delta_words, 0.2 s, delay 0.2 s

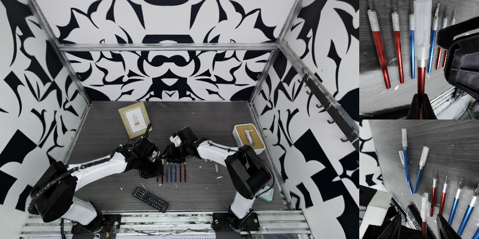R -63 799 390, -76 65 -1, 65 76 1, 46. L -79 815 315, 53 85 0, 85 -53 4, 7. Camera 885, 1 78 63, 100 -1 0

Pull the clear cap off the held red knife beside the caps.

R left 8 down 16 near 2 tipnear 1 cw 1 open 1 L right 7 up 11 tipaway 1 tipright 2 close 7
